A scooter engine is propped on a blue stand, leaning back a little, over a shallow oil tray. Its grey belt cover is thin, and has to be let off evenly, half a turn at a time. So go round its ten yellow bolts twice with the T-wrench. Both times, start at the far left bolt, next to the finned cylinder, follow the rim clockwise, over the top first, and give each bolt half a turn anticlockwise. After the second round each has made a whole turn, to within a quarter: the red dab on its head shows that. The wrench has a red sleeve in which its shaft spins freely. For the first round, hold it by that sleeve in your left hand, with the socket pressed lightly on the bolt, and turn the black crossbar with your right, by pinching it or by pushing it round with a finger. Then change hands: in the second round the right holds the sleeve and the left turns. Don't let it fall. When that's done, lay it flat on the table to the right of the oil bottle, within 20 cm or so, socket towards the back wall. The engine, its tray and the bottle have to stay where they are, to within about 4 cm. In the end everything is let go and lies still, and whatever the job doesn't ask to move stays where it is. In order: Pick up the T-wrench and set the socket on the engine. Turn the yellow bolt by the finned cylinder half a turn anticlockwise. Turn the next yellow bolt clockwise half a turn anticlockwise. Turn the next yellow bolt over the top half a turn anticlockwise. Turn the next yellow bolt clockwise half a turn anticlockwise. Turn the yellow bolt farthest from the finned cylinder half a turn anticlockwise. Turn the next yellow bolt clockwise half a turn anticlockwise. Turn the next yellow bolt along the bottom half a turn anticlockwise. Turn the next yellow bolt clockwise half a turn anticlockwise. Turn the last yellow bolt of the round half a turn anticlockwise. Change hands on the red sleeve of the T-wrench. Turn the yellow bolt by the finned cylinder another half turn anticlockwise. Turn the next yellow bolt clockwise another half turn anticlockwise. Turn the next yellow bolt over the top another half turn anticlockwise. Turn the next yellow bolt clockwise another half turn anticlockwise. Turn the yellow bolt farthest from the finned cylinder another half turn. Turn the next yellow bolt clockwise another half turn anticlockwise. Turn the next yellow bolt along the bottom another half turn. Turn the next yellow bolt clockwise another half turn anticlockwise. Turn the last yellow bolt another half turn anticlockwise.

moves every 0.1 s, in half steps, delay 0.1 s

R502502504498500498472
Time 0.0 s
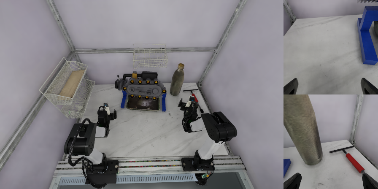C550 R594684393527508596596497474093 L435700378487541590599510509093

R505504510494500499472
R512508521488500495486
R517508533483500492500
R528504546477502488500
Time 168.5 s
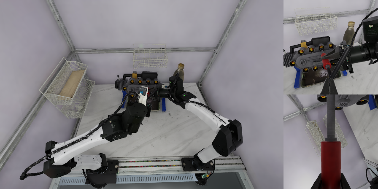C550 R507638372409530529516589457024 L509615345530523593595502469000

R503486516
R503484516
R503484516
R504484518
R503486516504504502490
R505486514504504502490
R507490511
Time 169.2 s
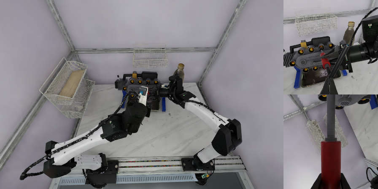C550 R507637372409529528515589458024 L509615345530523593595502469000

R507492511
R507492509
R500492500
R500494496
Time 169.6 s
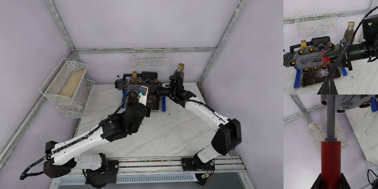C550 R508637374409529530514590458024 L509615345530523593595502469000

R500494496
R500494496
R500494496
R500494496
R500494496
R500494496
R500494496
R500496496
R497504506 L448520519
R494510519498500498490 L397542538
R496514526498504496490 L413548562
R501518534498508496490 L470534571502506500500
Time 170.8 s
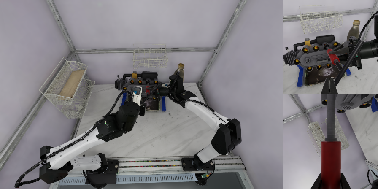C550 R507637375409529530515589457024 L494620351525523594597501474000

R503518528500508496490 L537528577502514502500
R502516526502508496490 L554542579499514506500
R502516526502508496490 L528556548499510506500
R504516526502508496490 L503550508502510502500
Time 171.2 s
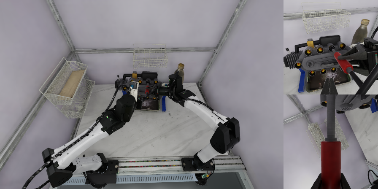C550 R507637375410530531515589457024 L499624361528524593596501471000

R504516526502508498490 L496556474504508498500
R504516526502508498490 L498566460504504498500
R504516524502508498490 L526566459
R504516524502506498490 L551566461
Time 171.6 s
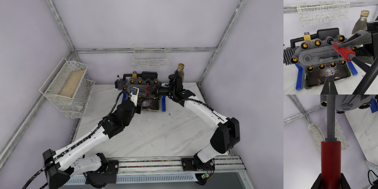C550 R507637375410530531515589457024 L500636357532525591594502467000

R504516524502506498490 L570546475504496498500
R504516524502506498490 L583540484
R504516524502506498490 L588520496
R504516524502506498490 L589490504502496496500
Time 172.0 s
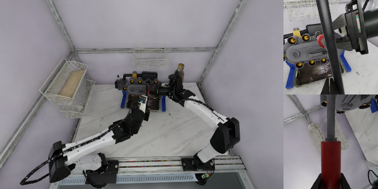C550 R507637375410530531515589457024 L513644353531525592594505467000

R504516524502506498490 L580448517503496492500
R504516524502506498490 L568426524503496492500
R503512514 L539418533502494496500
R502506502502500500490 L517424537
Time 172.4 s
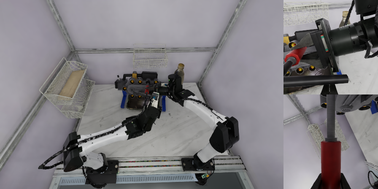C550 R507638376410530531515589457024 L526632356532521592594501467000

R502506502 L491438535496496504500
R502506502 L475452534497498506500
R504506502 L465480529495498509500
R502506502 L468498521495498511500
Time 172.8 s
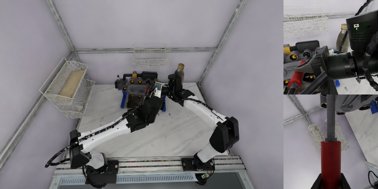C550 R507638376410530531515589457024 L526620360532520592594498467000

R502504498 L478520484497498510500
R501502492502498502490 L482528453497498508500
R500498478502494502490 L466518417499498506500
R501494466502492504490 L452504394499498506500
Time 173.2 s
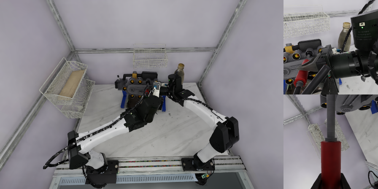C550 R507638376410530531515589457024 L525622355533522592594501466000

R502488456502490504490 L426482416498494504500
R501484446502490504490 L407472448498490504500
R503482445500492504490 L410484480497488508500
R503478447498494502490 L425496495497490512500
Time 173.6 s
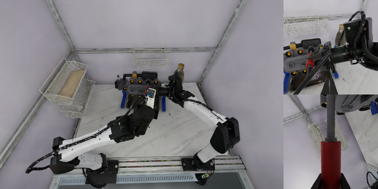C550 R507639375410529532515591460024 L515614342535519592594497465000

R503476449496494502490 L454510500495494512500
R504476453494494503490 L470514507495494512500
R506476453494492503490 L482514506497496510500
R506476453494492505490 L486512505497496508500
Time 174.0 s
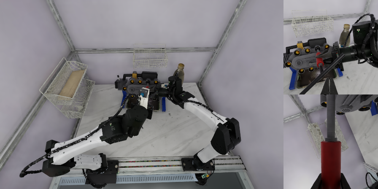C550 R507639375410529532515591461024 L511614342533521592594500466000

R506476453494492505490 L488512505499496506500
R504478457494492505490 L488512505499496506500
R499484468494494503490 L488508505499498506500
R492502479492492501490 L490508503
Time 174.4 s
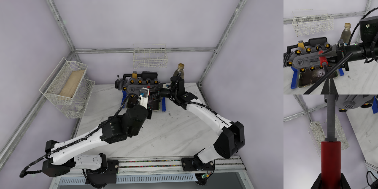C550 R509634371410526534513592463024 L510615342532522592594501467000

R489518487490492499490 L494506501
R491520493490494499490
R491516495494494501490
R492514499496496500490
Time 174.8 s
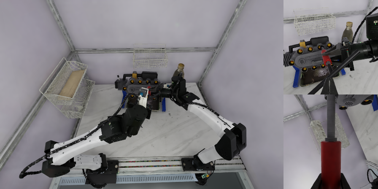C550 R509634370409528532514591460024 L509615342531522592595502468000

R492514501 L502504500
R494512503 L502504500
R494508503 L502504500
R496502502 L502504500
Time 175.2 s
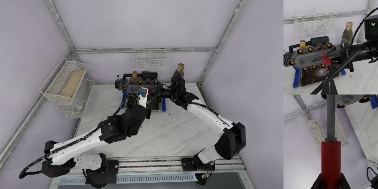C550 R509636370409529530515590459024 L509615342531522592595502468000

R498496502 L502504500
R500494502
R500494502
R500494502
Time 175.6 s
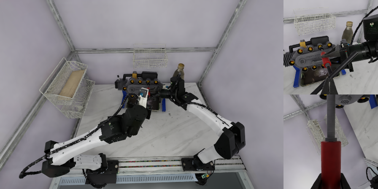C550 R508636370409529530515590459024 L509615342531523592595502468000

R500496502
hold
hold
hold
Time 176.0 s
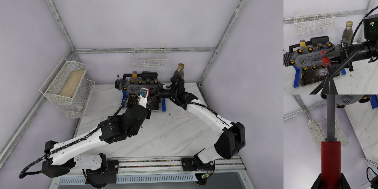C550 R508636370409528530514590459024 L509615342531523592595502468000

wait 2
R505492488504494502490 L516500501
R510484477509488505490 L532498503
R535482471509488507490 L559498505
R559476466511490509490 L579492507
R584468476511500509490 L575484503501498494500
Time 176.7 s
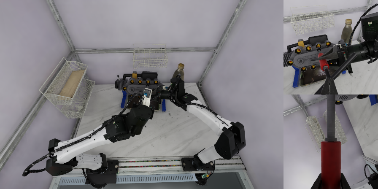C550 R511639368407527526515590458024 L516618344531525592594506466000

R589460484513504509490 L558478503503496490500
R558466497513504507490 L528474501503494488500
R529480507508502503490 L510472501505494488500
R509496509500502500490 L502474500503494488500
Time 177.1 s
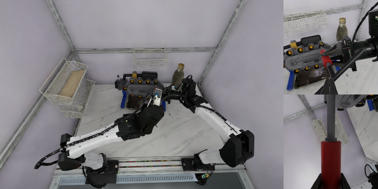C550 R523634369408523532509592462024 L523618344532526591594507466000

R505506510494504497490 L502476500503494488500
R503506508494504497490 L502478500503494490500
R503506508494502497490 L504478500503496490500
R505502506496504498490 L504482500503496492500
